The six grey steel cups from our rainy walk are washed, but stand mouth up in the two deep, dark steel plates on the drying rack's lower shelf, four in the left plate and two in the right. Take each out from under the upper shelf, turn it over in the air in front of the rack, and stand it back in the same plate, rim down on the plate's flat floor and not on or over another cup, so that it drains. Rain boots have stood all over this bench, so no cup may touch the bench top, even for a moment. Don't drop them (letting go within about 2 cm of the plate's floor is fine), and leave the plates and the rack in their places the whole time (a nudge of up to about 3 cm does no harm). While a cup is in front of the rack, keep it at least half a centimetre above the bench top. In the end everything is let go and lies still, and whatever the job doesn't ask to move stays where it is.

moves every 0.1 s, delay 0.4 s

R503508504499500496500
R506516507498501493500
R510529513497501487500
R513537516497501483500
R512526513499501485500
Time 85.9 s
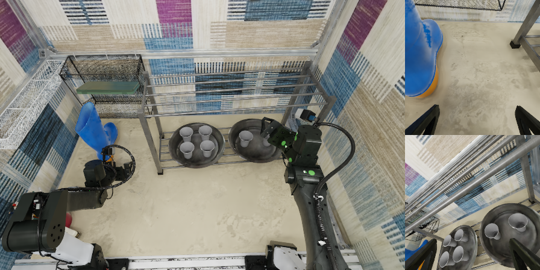C552 R565643375487526596582557496093 L410707375507548587600493496093

R514523514500501483494
R516520517501501481494
R514515515502501484500
R515522516500501484495
R515522517499501482495
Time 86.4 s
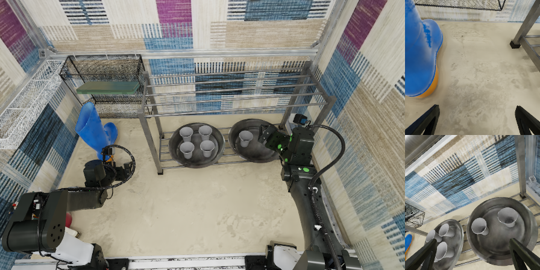C552 R567656378490535593588547492092 L410707375507548587600493496093

R517527521498500480495
R518531521497500480500
R515523516499500484500
R514517514500500485500
R512512513501499486500
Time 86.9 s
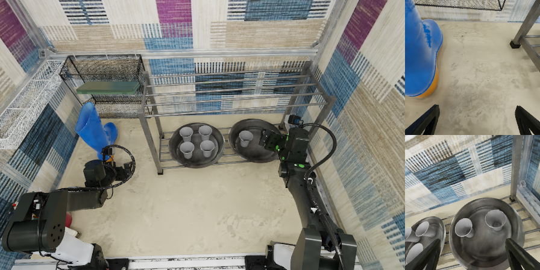C552 R570664383495539592594533491083 L410707375507548587600493496093

R512512514500499487500
R511510511500500489500
R510506510501500491500
R509501510502500492500
R508501509502500493500
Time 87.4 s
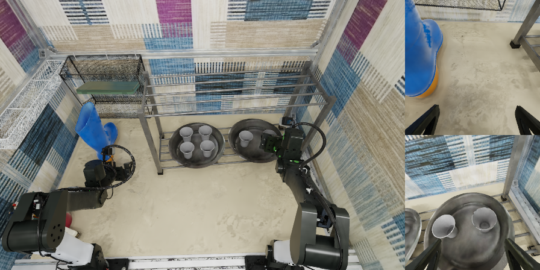C552 R574677389501546589599514491081 L410707375507548587600493496093

R508502509501500493500
R508501509502500494500
R508500509502500494500
R508498509502500494500
R507496508502500495500
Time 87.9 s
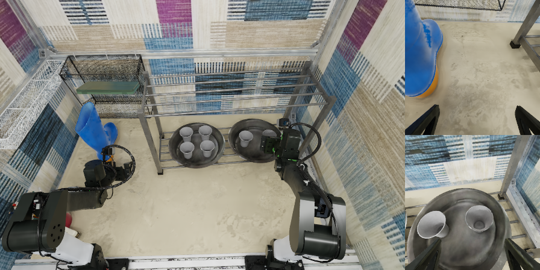C552 R576683391503549587599507492081 L410707375507548587600493496093

R506493507503501496500
R505491507503501497500
R505490507504501497500
R504490507503500497500
R504490507503500497500
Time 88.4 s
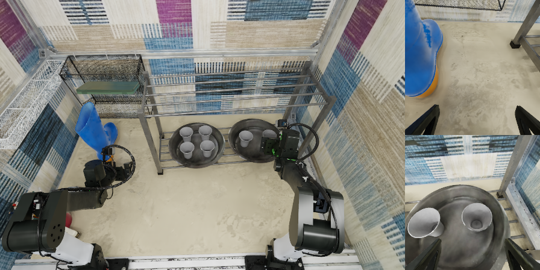C552 R577686392504550586600503493081 L410707375507548587600493496093

R504491506503500498500
R503495503
R502498501
hold
hold
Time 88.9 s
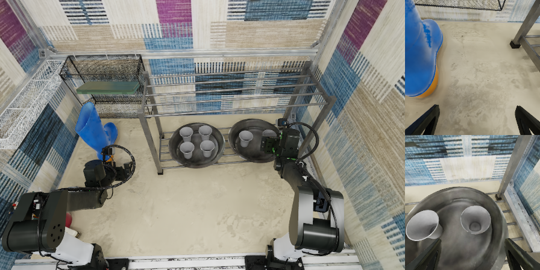C552 R578684393506549587600501493081 L410707375507548587600493496093

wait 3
R504495503498500500500
R508489507496500501500
R508492514492500501500
R504502516487500501500
R495521517483499502500
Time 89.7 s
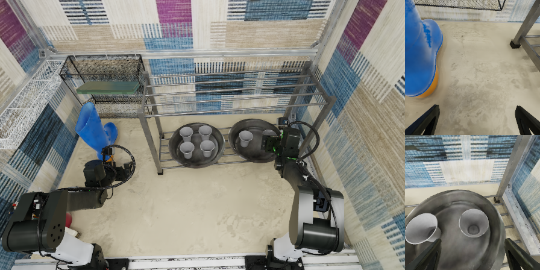C552 R578683394506547588600500493081 L410707375507548587600493496093

R490535515481499502500
R489544510484499502500
R489542505487499502500
R492534501491499502500
R494525501494500501500
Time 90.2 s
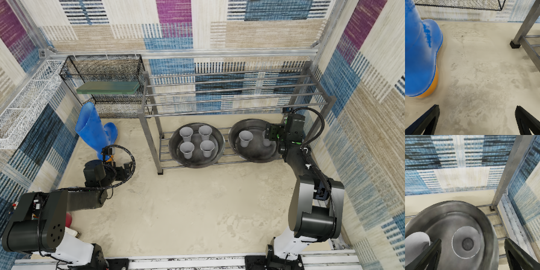C552 R583678404508552585600500491081 L410707375507548587600493496093

R494518502497500501500
R494515503
R494513503
R494511502
R493511501498499501500
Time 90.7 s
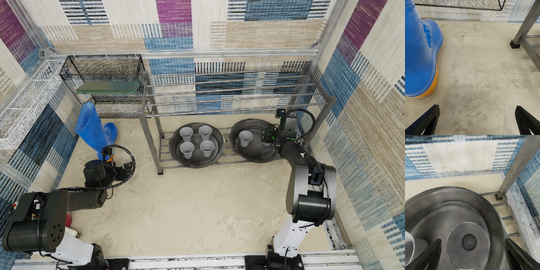C552 R582691406507563578600500491081 L410707375507548587600493496093

R493513501
R493514501
R493513502
R493513500497499501500
R493510499
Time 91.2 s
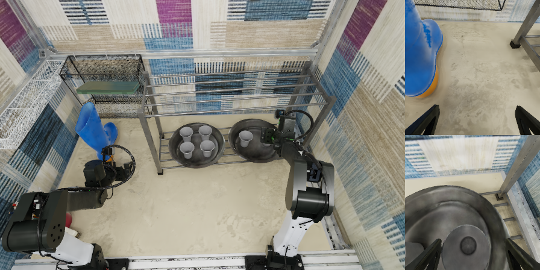C552 R582694408508563578600499491081 L410707375507548587600493496093

R493506499
R493504499
R493503499
R493504499
R494503499
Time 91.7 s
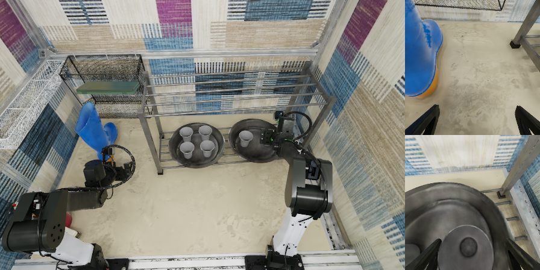C552 R582697409507563577600500491081 L410707375507548587600493496093

R496503499
R499503499
R500503498
R500503498
R500502499
hold
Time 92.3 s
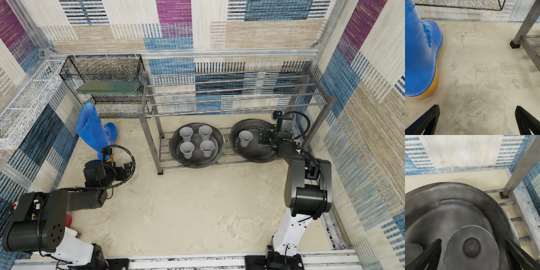C552 R580697409506563577600499492081 L410707375507548587600493496093

hold
hold
hold
hold
R500500500500500500494
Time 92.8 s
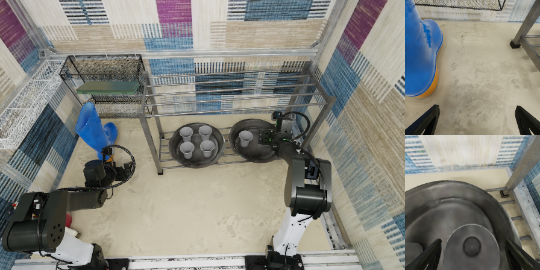C552 R580698408506564576600500492081 L410707375507548587600493496093

R500500500500500500494
R500500500500500500488
R500500500500500500488
R500500500500500500488
R500500500500500500488
R500500500500500500488
R500500500500500500488
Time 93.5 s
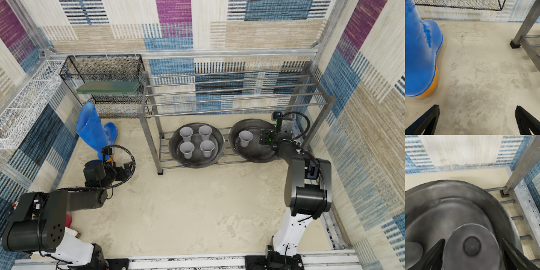C552 R580698408506564576600500492071 L410707375507548587600493496093

R500500500500500500494
R500500500500500500494
R500500500500500500494
R500500500500500500504
hold
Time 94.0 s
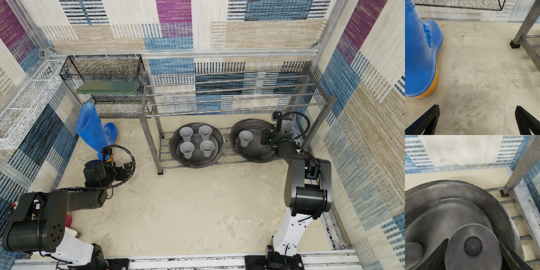C552 R580698408506564576600500492061 L410707375507548587600493496093

hold
R500477499503500500500 L508488497503501496500
R500454499506500499500 L517476495506502492500
R499449495507499499500 L529473489505504486500
R498444493509498498500 L540476485504506482500
R497453494508498498500 L534488486500505483500
R494468488508494496500 L535496483496505482500
R490480482509489494500 L536495482495505480500
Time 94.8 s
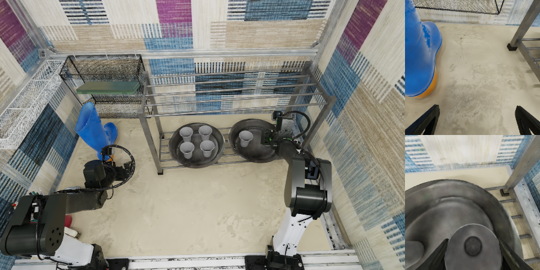C552 R580698408506566575600500492061 L411705375508547588600491496093

R488485479509488493500 L535493482496505481500
R483482477511483491500 L537491482495506480500
R480475477514480490500 L538492482494506479500
R483474482514482491500 L531494485494505483500
R481471481515481490500 L532494483493505482500
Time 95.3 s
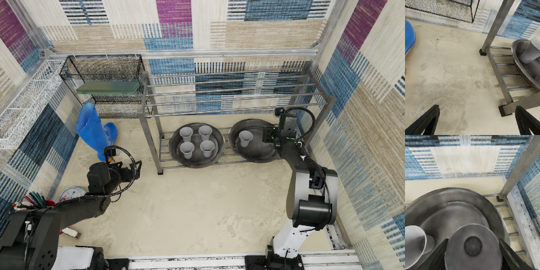C552 R579688403505562579600498495061 L427698370524541588595470488093

R480471480515480490500 L534493482492505481500
R481475480513482491500 L532493483492505483500
R480474478513481491500 L534490482492506482494
R478474478514480490500 L534488483491506481494
R479478477513481491500 L532486484492506482494
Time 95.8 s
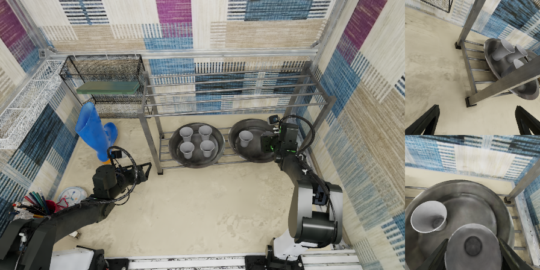C552 R573686396496557582599490511061 L438694365537539584586452484093

R477479474514479490500 L536495485488506483493
R475479471515477489500 L537503487484506484494
R480482476513481491500 L530504491486505487500
R480481475514481491500 L532499492486505486494
R479482473515480491500 L536493490486505484494
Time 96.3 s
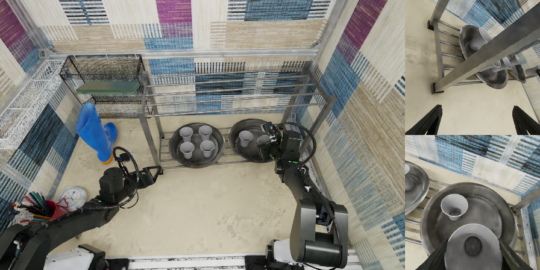C552 R565681386483549585593478531061 L453691357553537576571432483085

R481486474513482492500 L533489492489505486500
R479485472514481492500 L537487491487507485500
R477485470515480491500 L538486491485507484500
R480489473513482493500 L533488493487506486500
R478488471514481493500 L537488491485507486494
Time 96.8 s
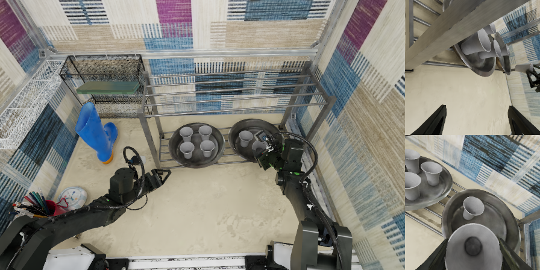C552 R558678377469542585582466546061 L466693352565540565558419491075

R476489468515479492500 L538487492483508486494
R480493472513483493500 L532487494486507488494
R478492468515481493500 L535486494484508488495
R476494465515479493500 L538487494481509487500
R473495460516477493500 L545486495478512487500
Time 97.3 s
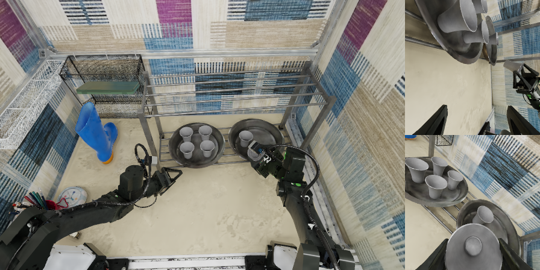C552 R551675368456535583569454556061 L479689349576538553544410501071

R472494460517477494500 L547485495476513487500
R473496461516478495500 L544485495474514488500
R474499463515479495500 L544486495473514490500
R477496466515481496500 L542488495473515492500
R478494468515482496500 L541489494472515493500
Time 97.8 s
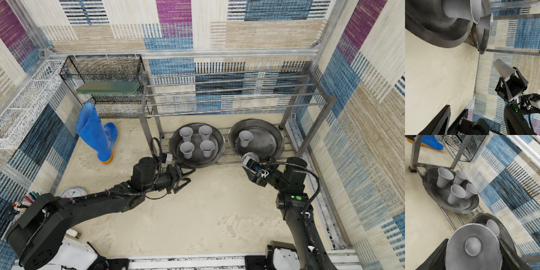C552 R543672357441527577552440561061 L493685349586535537531406517065

R484503478508487498500 L537491493473515495500
R489511488501491500500 L532493492475514497500
R493514495498494500500 L523496491480511499500
R495511496499495500500 L519497491482510500500
R496505494501495500500 L516499492484508500500
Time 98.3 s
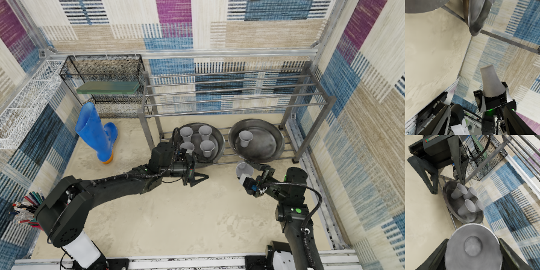C552 R537671347430519569538429559061 L508679350594532516524410536065

R496501493503496500500 L516499495486508500500
R496499492504496500500 L513500495488507500500
R496499493504496500500 L512500495489506501500
R496499493503496500500 L511499495490506501500
R497499494503497500500 L511499495491506501500
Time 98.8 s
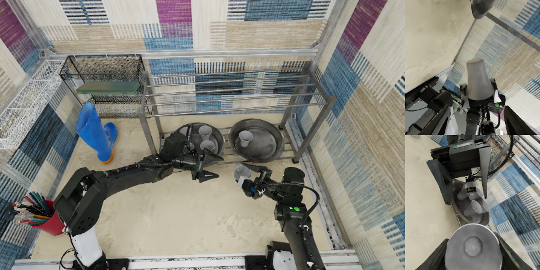C552 R535675346426521564535431563061 L519676350595530497526420553065

R498499496 L511500495491506501500
R499500498 L509501495492505501500
L507502495493504501500
L504502495495503501500
L503502495496503500500
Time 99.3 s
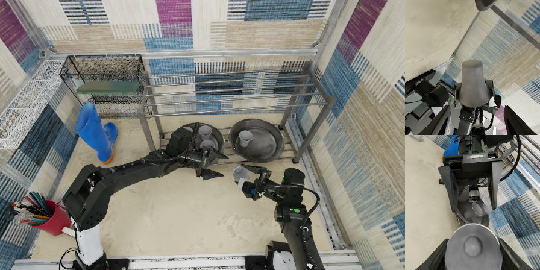C552 R534674345425520563534429562061 L523674351595529490529425559065

L503502496497503500500
L503502496497503500500
L503502497497503500500
L503502497498502500500
L502501498
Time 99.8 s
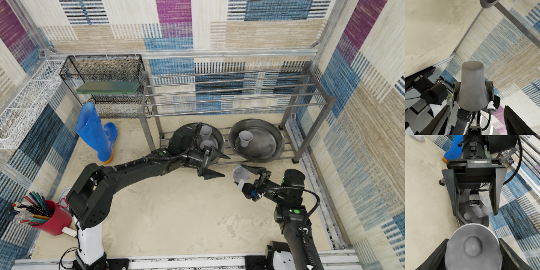C552 R534674344424519562533428562061 L524674350595529487531427562065

L501500498
hold
hold
hold
L508503500
